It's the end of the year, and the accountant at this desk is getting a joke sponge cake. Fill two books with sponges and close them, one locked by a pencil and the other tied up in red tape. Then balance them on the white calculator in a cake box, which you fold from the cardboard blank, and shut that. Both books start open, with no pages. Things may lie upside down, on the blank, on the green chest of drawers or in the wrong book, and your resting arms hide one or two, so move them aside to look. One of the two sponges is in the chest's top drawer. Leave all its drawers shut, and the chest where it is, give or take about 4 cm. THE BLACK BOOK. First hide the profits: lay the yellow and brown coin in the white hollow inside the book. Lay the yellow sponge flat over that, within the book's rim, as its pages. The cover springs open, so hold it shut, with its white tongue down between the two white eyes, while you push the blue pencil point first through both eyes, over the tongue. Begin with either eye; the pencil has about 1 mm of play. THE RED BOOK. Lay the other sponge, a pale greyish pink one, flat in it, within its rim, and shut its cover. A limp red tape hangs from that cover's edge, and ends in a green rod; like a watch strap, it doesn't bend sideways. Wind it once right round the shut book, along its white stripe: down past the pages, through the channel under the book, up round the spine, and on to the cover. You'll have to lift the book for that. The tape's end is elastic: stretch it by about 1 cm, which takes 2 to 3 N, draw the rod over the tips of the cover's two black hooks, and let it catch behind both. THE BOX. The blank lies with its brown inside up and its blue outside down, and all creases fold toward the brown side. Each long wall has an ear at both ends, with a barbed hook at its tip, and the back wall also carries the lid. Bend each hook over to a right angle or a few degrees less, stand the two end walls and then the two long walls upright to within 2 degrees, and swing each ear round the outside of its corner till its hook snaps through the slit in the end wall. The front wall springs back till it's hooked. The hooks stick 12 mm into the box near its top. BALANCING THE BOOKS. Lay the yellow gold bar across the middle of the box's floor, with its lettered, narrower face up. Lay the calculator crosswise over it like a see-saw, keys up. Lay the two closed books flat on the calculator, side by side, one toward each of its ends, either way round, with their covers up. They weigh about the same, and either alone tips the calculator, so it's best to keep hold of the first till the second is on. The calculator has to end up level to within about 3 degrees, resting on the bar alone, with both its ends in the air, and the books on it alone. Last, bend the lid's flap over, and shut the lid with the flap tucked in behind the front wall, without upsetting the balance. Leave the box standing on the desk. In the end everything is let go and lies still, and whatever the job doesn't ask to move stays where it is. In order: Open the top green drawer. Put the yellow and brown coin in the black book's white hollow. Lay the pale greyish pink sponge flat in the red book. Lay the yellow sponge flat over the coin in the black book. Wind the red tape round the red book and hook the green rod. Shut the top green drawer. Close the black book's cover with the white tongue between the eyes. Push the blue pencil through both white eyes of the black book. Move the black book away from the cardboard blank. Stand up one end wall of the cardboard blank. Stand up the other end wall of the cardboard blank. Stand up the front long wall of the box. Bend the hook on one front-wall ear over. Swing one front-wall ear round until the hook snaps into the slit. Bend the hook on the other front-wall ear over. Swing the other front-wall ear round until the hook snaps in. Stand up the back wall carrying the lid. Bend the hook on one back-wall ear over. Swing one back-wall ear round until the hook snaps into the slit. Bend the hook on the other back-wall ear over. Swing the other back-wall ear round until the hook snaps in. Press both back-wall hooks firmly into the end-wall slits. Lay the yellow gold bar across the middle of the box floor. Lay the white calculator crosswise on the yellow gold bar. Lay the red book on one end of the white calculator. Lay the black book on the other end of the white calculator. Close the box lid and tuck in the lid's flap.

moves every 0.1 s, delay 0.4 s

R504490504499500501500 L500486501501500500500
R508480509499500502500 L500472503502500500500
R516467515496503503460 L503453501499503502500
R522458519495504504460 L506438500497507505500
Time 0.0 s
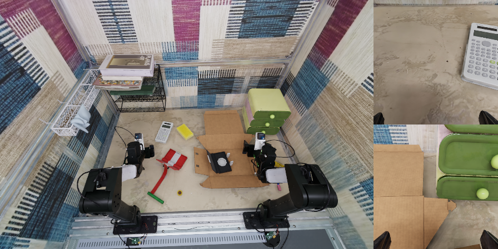C551 R592699377505533594600498496094 L431709375494554584600501507094

R528458520489506505474 L516442481489510509460
R531464518484507506493 L525459459480512513460
R533477517478508507500 L538489439473515514472
R534488516474509507500 L541509428470516515492
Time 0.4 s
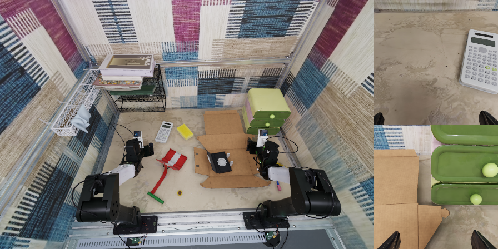C551 R595693380507534594600498493065 L431700376494552585600501507094

R531497512474509507500 L540521423469516514500
R527502507476509506500 L538520424471515513500
R519504499481508505500 L537512427475515512500
R515502497486507503500 L536507429477515511500
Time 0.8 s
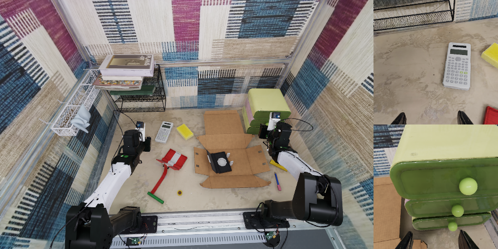C551 R607675390514540590599501484049 L441681368501558581599510492049

R509504496491505502500 L534507430478515511500
R506505496494504501500 L533508432478515511500
R502500496498501500500 L534511430478516509500
R500492498501500500500 L536513429477516508500
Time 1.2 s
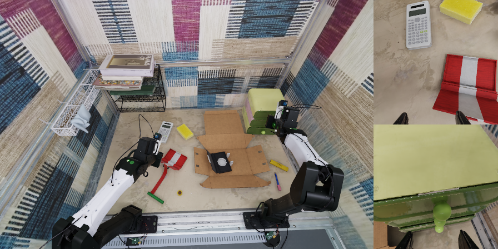C551 R615671395518557580597502477049 L459685347509578562593516466047

R500491499 L530530437479518506500
R500491499 L526547446480519504500
R500491499 L512556465483516503500
R500491499 L505557479486514501500
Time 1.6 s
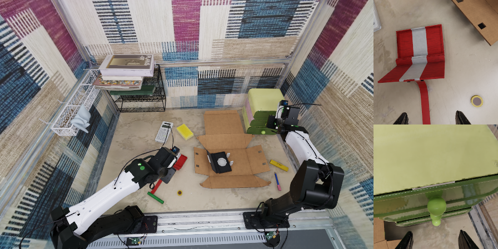C551 R616672394519561577597501475049 L475687326516589543580514441047

R500491499 L505539491491512498500
R500491499 L507526497494511496500
R500491500 L508512500497508496500
R500491500 L505506499498506497500
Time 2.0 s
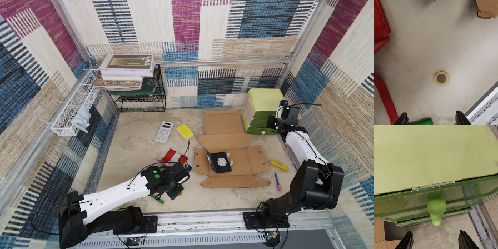C551 R616672394519562577597501475049 L482701310516596521567505426047

R500493501 L502500499499503499500
R500493501 L498498499500501500500
R500493501 L497498498
R500493501 L497498498
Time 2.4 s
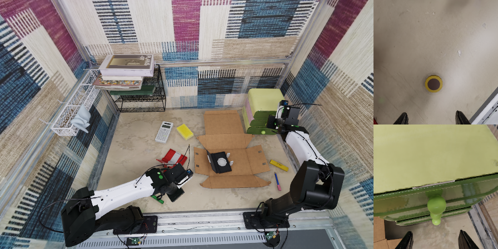C551 R616672394519562576597501475049 L483709310520597515560500420047

R500493501 L497498498
R500493501 L497498498
R500493501 L497498499
R500495501 L497498499
R500498500 L497499498
L497499499
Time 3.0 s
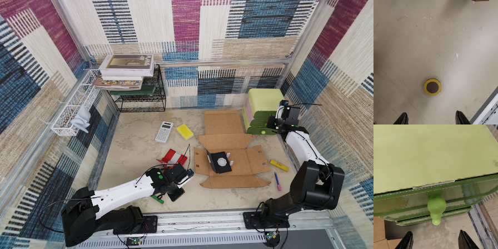C551 R616672394519561577597501475049 L484709310521597515560499420047

L497499499
L497499499
L497499499
L498499499
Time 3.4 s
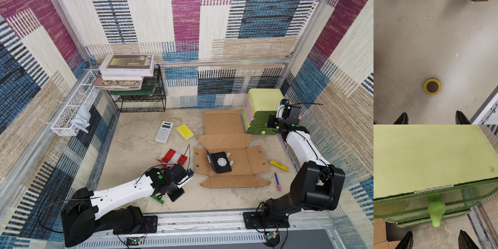C551 R616670394519560578597501475049 L484709310521597515560499420047

L498499499
hold
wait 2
R503506509
R505510517
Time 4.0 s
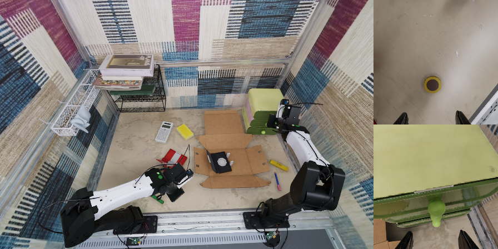C551 R616670394519560578597501475049 L484709309521597514559499420047

R505510518
R506515521
R506517520
R506514518
R506512517
R506510516
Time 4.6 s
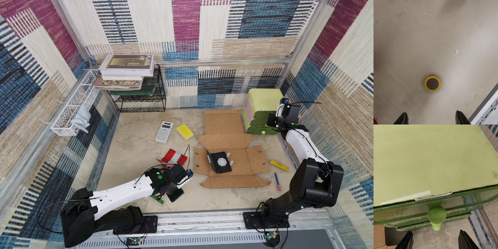C551 R617671396519560577597501475049 L483709309520597514559499419047

R506509516
R505511516
R505511513
R504509511
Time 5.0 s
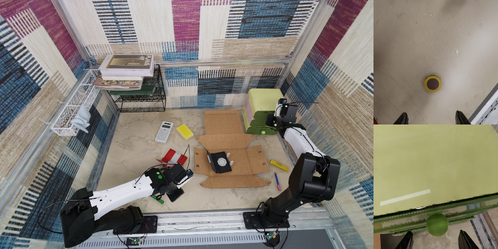C551 R617674400519561577597501475049 L483708309521597514559499419047

R503507509
R503504506
R502504503
R502503502
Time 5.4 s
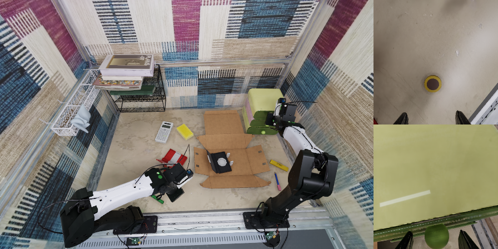C551 R618676402519561577597501475049 L483708309521597514559499419047

R502503502
R502504502
R502503502
R502504502
R502504502
R502503502
R502504502
R502504502
R502504502
R502504502
R502504502
R501504502
R501505502
R500504501
R501507502
R502510503499500499500
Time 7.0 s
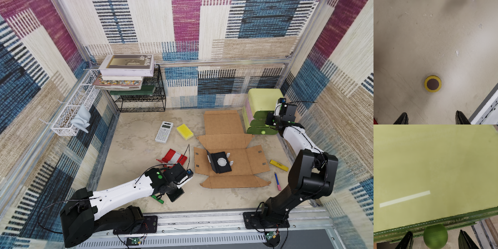C551 R618676402519560577597501475049 L483708309521597514559499419047

R501510503
R501509503
R501509503
R500506502
R499503501
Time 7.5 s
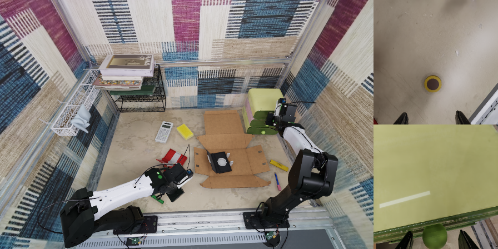C551 R619676402520560577597501475049 L483708309521597514559499419047

R499503502
R499503502
R499503502
R500503501
R500503501
R500503501
R499503502
R499503501
R500503501
R501503501
R500503501
R500503501
R500503501
R501503501500500500460
R501503501500500500460
R500502500500500500472
R500502500499500500478
R500502500499500500478
R500502500499500500478
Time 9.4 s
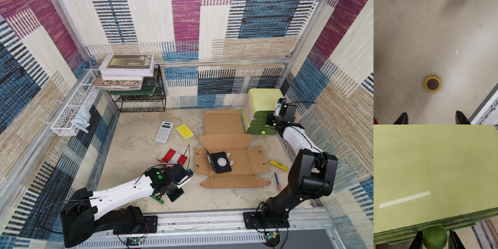C551 R619676403519560578597501475025 L483708309521597514559499419047

hold
R500502500
hold
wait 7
R500502499
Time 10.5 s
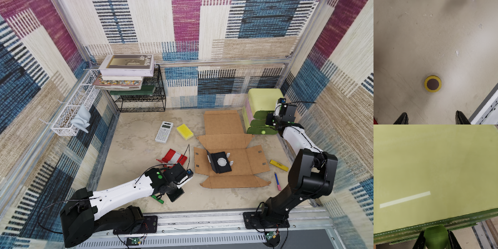C551 R619676403519560578597501475023 L483708309521597514559499419047

R500502499
hold
R499499484501499500490
R497497470
R496497467
R495498459
R495499457
R495499464500498500490
R495500462
R495502460499498501490
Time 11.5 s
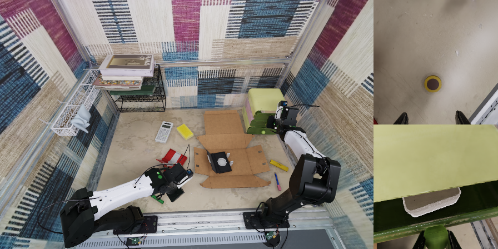C551 R618676397519560578597501475023 L483708309521597514559499419047

R495502464
R495502462
R494501464
R494502463
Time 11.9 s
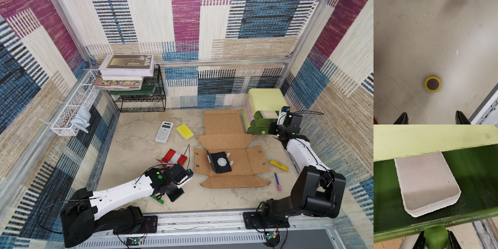C551 R618676387519560578597501475023 L483708309521597514559499419047

R494502466
R494502471
R495502474
R495502477
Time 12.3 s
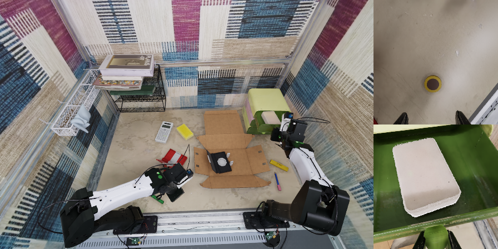C551 R617676377519560578597501476023 L483708309521597514559499419047

R495502480
R495502481
R495502482
R495501485
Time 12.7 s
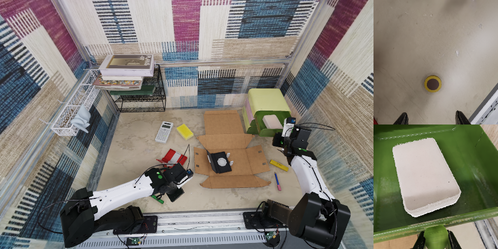C551 R617676370519560578597501476023 L483708309521597514559499419047

R495502488
R497500493499500500490
R499498496500501500490
R499498496
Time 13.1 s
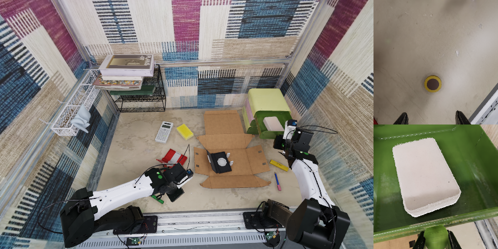C551 R617676367519560578597501476023 L483708309521597514559499419047

R499498496
R499498496
R499498496
R499498496
R499498496
R499498496
R500498496
R500498496
R500498497
R499498498
R499498498
R499498499
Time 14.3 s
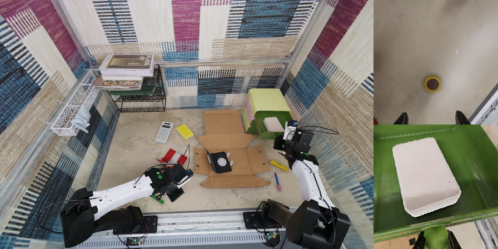C551 R617676366519560578597501476023 L483708309521597514559499419047

hold
hold
hold
hold
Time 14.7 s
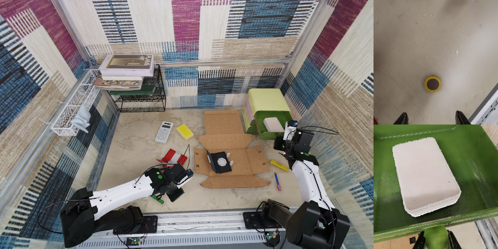C551 R617676366519561577597501476023 L483708309521597514559499419047

R501498499
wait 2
R500499501501500500523
R500499501501500500523
R500498501501500500520
R499497502
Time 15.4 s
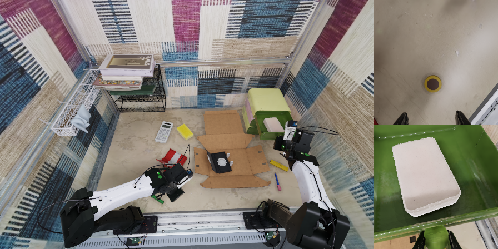C551 R617676365519561577597501475023 L483708309521597514559499419047

R499497503
R499497504
R499484501504499500500
R498472499505499499500
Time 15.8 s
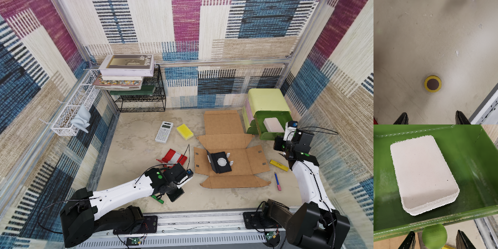C551 R617677365520562576597501475044 L483708309521597514559499419047

R497457497504498500500
R497446498504497500500
R499453515494496502500
R499468530484495504500
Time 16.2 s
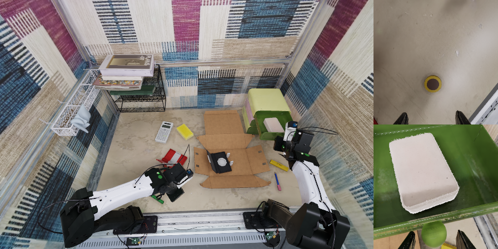C551 R617676364520562576597501474044 L483708309521597514559499419047

R501485540479495505540
R499501538477495505540
R496511521479496504530
R495504512486496502510
